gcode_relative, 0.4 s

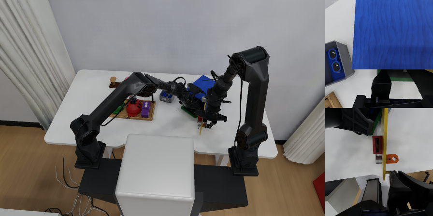R 201 -200 111, 1 1 -100, -21 -98 -1, 14. L 380 -133 46, 36 -32 -87, -65 -76 2, 57. Camera -478 -11 983, 67 3 -74, 5 -100 0

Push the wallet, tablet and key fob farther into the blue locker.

T1 G91 G1 X0.0 Y0.0 Z0.0 A0.0 B0.0 C0.0 S7.3
T2 G91 G1 X8.1 Y-6.8 Z1.2 A0.2 B-0.2 C-0.1 S58.1
